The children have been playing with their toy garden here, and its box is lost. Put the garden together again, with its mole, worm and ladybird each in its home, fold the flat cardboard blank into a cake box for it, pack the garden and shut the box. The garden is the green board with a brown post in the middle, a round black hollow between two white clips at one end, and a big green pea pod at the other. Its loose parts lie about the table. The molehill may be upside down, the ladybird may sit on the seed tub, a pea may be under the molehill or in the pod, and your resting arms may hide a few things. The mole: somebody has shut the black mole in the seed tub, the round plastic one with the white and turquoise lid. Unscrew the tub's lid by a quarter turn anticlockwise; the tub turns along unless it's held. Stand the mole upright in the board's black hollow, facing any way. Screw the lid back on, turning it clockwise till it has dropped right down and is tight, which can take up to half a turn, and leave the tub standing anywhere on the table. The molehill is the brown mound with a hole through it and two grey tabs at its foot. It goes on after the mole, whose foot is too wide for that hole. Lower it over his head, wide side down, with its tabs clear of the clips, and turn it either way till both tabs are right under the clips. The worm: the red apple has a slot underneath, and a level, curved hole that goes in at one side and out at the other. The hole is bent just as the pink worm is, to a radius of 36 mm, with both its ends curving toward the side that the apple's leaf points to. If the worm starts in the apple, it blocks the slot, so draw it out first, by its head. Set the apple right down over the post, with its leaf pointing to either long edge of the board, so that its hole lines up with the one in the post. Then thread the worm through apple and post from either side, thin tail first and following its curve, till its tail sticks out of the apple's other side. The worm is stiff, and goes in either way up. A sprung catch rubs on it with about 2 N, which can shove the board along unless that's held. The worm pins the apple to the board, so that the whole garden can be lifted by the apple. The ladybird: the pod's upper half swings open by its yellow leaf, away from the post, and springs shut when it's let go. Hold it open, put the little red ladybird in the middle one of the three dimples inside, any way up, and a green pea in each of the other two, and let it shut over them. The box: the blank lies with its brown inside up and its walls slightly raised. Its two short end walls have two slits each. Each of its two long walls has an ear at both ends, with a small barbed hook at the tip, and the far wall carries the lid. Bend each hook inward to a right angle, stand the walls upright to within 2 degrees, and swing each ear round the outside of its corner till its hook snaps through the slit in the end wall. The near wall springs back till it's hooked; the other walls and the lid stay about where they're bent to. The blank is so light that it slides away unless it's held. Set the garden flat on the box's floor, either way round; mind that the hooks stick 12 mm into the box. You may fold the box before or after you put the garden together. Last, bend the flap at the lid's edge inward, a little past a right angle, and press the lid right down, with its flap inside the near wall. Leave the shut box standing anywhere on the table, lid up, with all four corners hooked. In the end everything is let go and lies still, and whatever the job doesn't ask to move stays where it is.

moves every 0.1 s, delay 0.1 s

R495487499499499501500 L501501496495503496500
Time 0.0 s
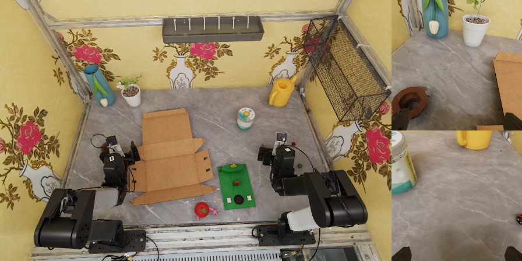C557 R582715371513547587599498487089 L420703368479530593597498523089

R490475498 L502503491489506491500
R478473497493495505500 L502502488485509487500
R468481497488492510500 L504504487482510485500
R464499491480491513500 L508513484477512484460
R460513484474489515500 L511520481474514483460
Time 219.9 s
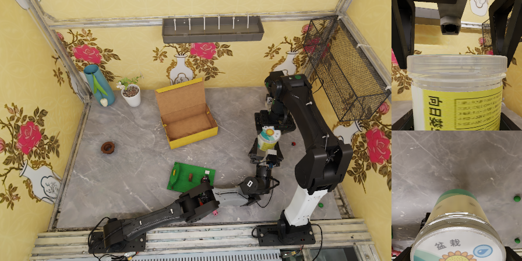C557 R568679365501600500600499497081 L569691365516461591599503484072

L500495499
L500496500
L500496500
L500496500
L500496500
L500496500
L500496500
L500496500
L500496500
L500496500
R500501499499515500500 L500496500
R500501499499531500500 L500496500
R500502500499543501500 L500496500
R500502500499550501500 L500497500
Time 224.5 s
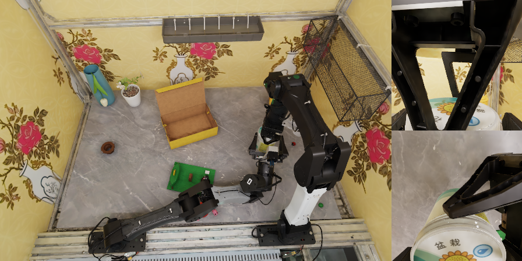C557 R567680364500600497466497406081 L568682364514456589599498483087

R501498500 L502519502497500503500
R501498500 L497502486493500501500
R501498500 L493492470489500500500
R501498500 L492486472490500498500
R501498500 L485471468490503493500
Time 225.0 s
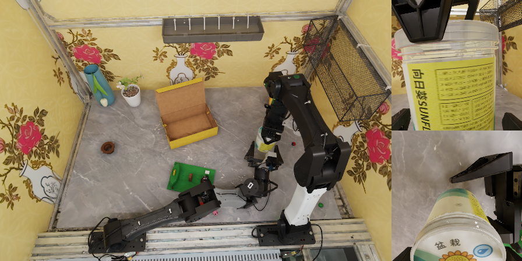C557 R567680364500600497467497406081 L568698362519470594598512484087

R501498500 L475458471489504490500
R501498500 L471454477490504490500
R501498500 L466446489492506487500
R501498500 L463451495494509488500
L459462497494512491500
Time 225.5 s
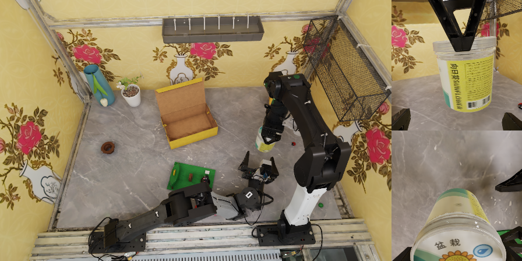C557 R567680364500600497468497405081 L559694350525485596596511476087

L471465500497511491500
L472465502496510491500
L470466501495511492500
L463467500494512494500
L472464501496510491500
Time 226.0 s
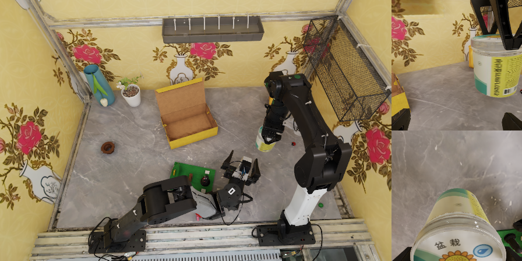C557 R568680364500600498468498405081 L543692349536495593593511465087

R499501504500495500500 L472466502494508492500
R498501507500490500500 L470474500492507494500
R497501511500486500500 L461480500490506498500
R497502510499488500500 L470478501492505496500
R497507510497486500500 L469481502490503497500
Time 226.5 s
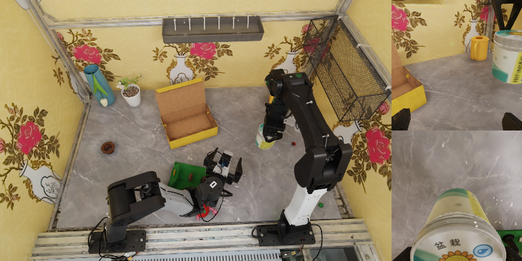C557 R567678366500600501475501403081 L528687348542506591591506458087

R496510509495484499500 L467487502488502499500
R496510510495482499500 L459492502486501501500
R496509507496486499500 L470490502490500499500
R497508506496485499500 L469492501489500500490
R496508507497484499500 L467497500487500502490
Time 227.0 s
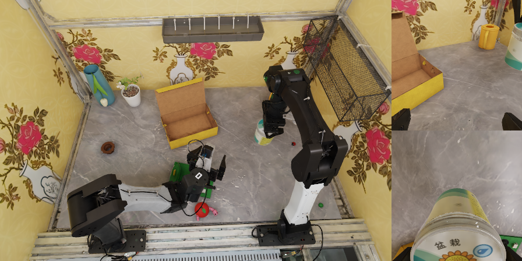C557 R567678370500600502491502400081 L514685349541520589591501457085

R495508510497481499500 L457498501485499504494
R496510507496485499500 L468492502489499501500
R495510507496485499500 L468495500488500501500
R494511507496484499500 L466501499486500503500
R494510509497481499500 L457500500485500504500
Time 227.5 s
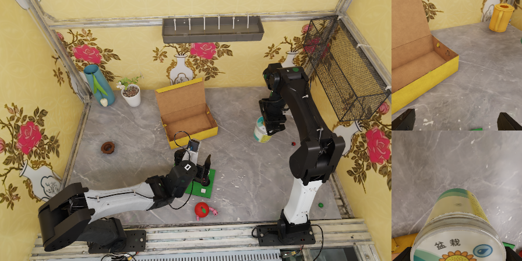C557 R567677373500600504508504400081 L500687349538538585591500459078

R494511506496485499500 L469495499490500501500
R494512506496484499500 L470495497489501502500
R493513507496483499500 L468498497487501503500
R493514508496481499500 L459495500486500503500
R493513506496485499500 L473486500492500500500
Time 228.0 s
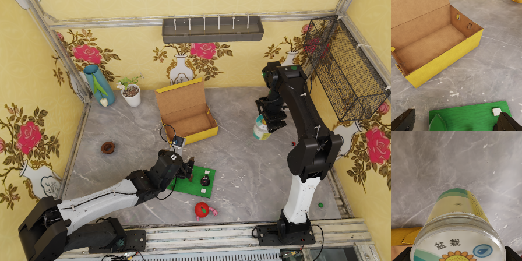C557 R566678376500600504526504403081 L484691349531557576593499463078

R493514506495484499500 L476484500492502499500
R493514507495483499500 L474486502491503500500
R492516508495481499500 L463486506489501502500
R493516504495485499500 L475482504494503501500
R493516503495484499500 L477484503494505501500
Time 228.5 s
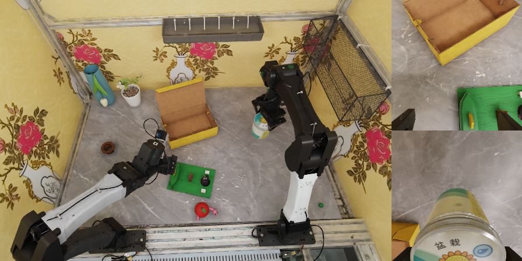C557 R566681379500600503544502410081 L467693350522573565595497470078

R493516504495483499500 L474487504493505501500
R492519506495481499500 L465487509491503502500
R493518506495484499500 L475486508494504502500
R493517506496484500500 L478490508493506502500
R493516508497483500500 L475493509492506503500
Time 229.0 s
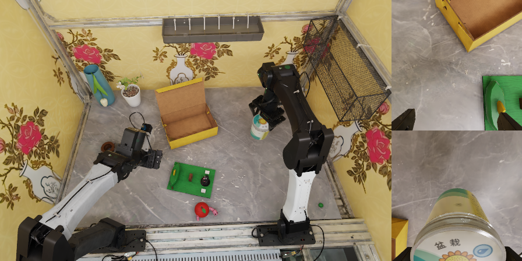C557 R565683380500600500558500418081 L455694352519583553596496473078

R492517509498482500500 L466493514492504503500
R492517509498485500500 L474490512495505502500
R492518510498484500500 L475491513495506503500
R492519510498483500500 L474492515494506503500
R491520511498481500500 L467494521493505504500
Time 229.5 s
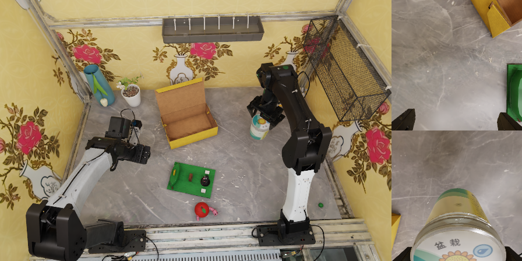C557 R565685381501600500571499430081 L442696355514591538597496474078

R491519510498484500500 L474493517496505503500
R491519510498484500500 L474494516495505503500
R491519510498483500500 L472494516495505503500
R491520511498481500500 L464495522493504504500
R491518510498484500500 L471495517495504503500
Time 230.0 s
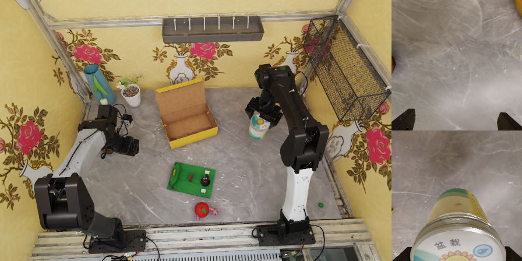C557 R564688383501600499583499444081 L428699361510596524597496476078

R491518511499484500500 L471496516494504504500
R491518511499483501500 L468496515493504505500
R491518512499482501500 L461497519492503506500
R491518511499484501500 L467497515494502505500
R491520511499483501500 L468501513494503505500
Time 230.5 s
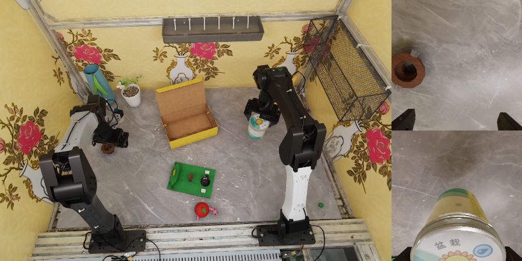C557 R564691385501600499591499459081 L415702368506599512597497476078

R490520512499482501500 L468504513494503505500
R490522512498481501500 L464506518494502505500
R490522509498485500500 L472504513496502504500
R490527511498485501500 L477503510497503504500
R490529511499485501500 L482502509499503503500
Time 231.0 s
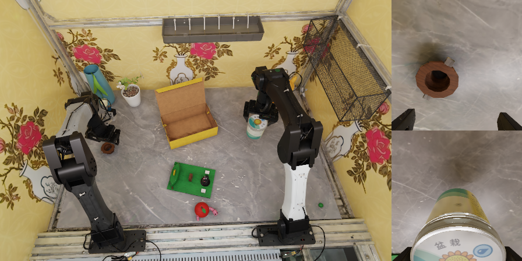C557 R563694388501600499597499476081 L404708373502600501597498477078

R490534510498485501500 L482502512500503503500
R490534507497488501500 L483502510
R490533507497492501500 L487499508
R490530506497494501500 L490495507
R491528505497496501500 L492493507502502501500
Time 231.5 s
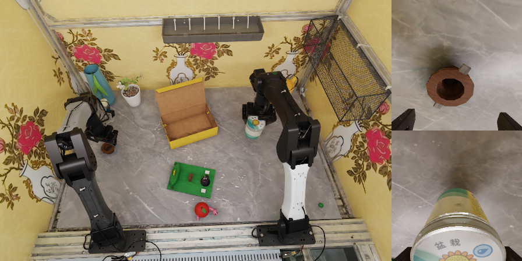C557 R563699391501600501599499488081 L400712375501600497597498476078

R491528503497497501500 L492493507
R491528502497497501500 L492494506
R491528502497497501500 L492495505
R491527503497497501500 L492495504
R491524502497498501500 L493494504
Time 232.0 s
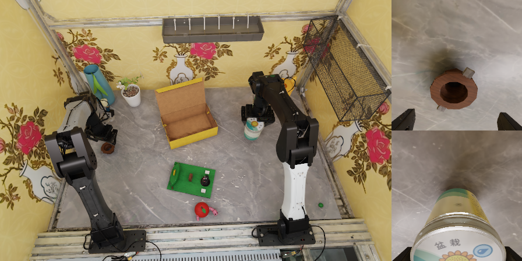C557 R563703392501600501599499490081 L399712376501600497597498476078

R491522501497498501500 L493493505
R491521499496498501500 L494493505502501501500
R491519499496498501500 L494493505502501501500
R491519499496498501500 L495494503
R491519499496498501500 L497496501
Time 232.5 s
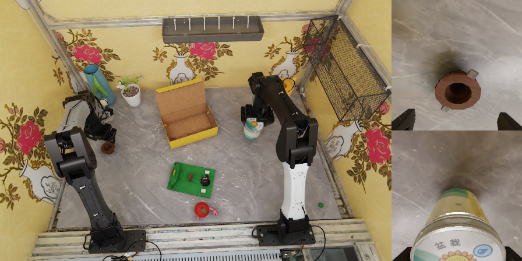C557 R563705392501600501600499490081 L398711377501600498597499476078

R492516498496498501500 L499498500
R495510498 L500498500
R497503499
R498502500
R499502500
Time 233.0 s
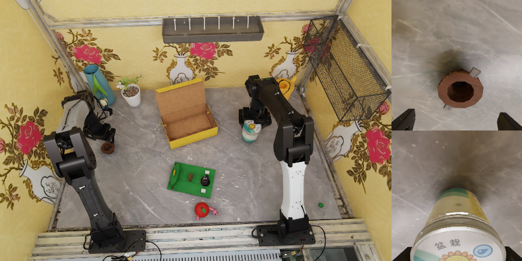C557 R561709392501600498600498492081 L397711377500600498597499475078

R499502500
hold
R499502500
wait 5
R499501500500500500514 L500503499501507500500
R499501500500500500509 L501507498501514500500
R500501500500500500506 L501511497501521501500
R501496500 L501512497501525501500
R502494500 L501510499502526501500
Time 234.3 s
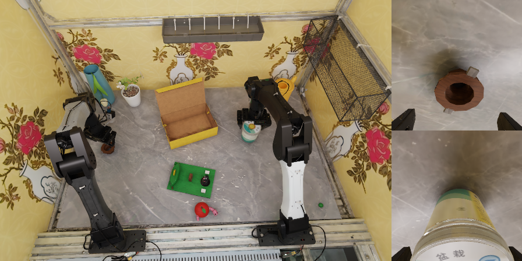C557 R560711392500600497600500492088 L397714376501600497593498464078

R502493500 L501509500503527500500
R502494500 L501510500503528500500
R502494500 L502511500503528500500
R501494500 L501506501504521500500
R501494500 L501506502504513501500
